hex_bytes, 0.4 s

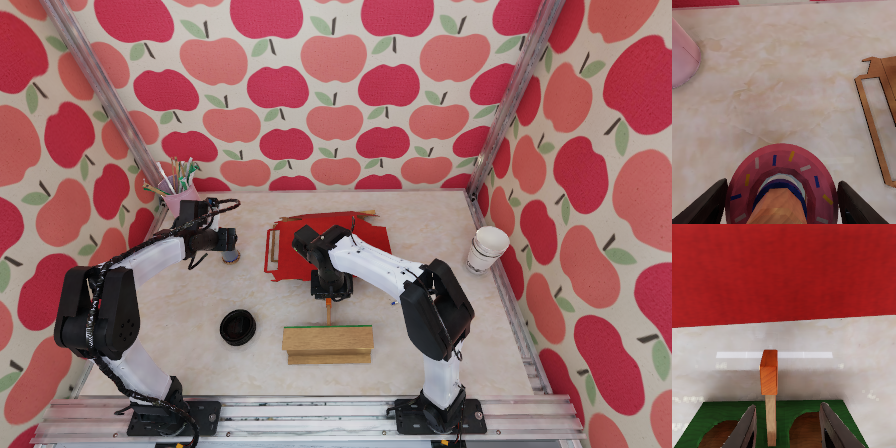R -20 760 398, 2 100 7, 100 -2 2, 43. L -356 757 593, 5 76 65, 100 0 -7, 73. Camera 861, -1 76 65, 100 2 0

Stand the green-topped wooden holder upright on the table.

8057F98067EF7F880289780080080080080080043C
